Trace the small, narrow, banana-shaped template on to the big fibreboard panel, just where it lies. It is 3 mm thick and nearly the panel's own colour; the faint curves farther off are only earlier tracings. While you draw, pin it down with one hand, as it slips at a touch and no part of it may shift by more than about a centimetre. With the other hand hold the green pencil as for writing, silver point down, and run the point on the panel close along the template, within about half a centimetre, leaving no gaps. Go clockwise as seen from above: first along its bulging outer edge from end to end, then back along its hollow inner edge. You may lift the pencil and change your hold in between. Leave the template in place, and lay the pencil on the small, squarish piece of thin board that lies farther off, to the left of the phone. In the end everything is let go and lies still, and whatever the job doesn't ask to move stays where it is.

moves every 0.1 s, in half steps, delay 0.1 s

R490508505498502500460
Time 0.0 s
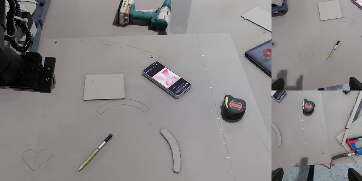C549 R583624348505590544600499490094 L447624364507589545599497489094

R481516510496504500460
R457532514492508503460
R441542517486512505481
R447540517488516505490
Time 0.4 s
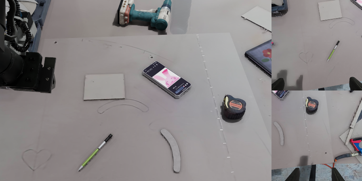C549 R578627349503591541600501492042 L447624364507589545599497489094

R447538517488520503500
R445538515488524503500
R435540516486524505500
R455532512490522503500
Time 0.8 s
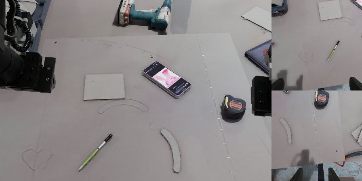C549 R566633351501594534599503489037 L447624364507589545599497489094

R457534510488524503500
R451536510488524503500
R435542512486522503500
R451534510490518503500
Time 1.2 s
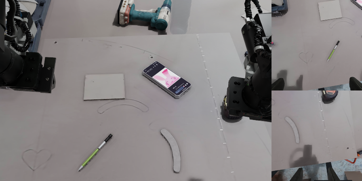C549 R556638353500596528598506483037 L447624364507589545599497489094

R451528510490520505500
R443522513493520509500
R425522517491518511500
R435514516493516511500
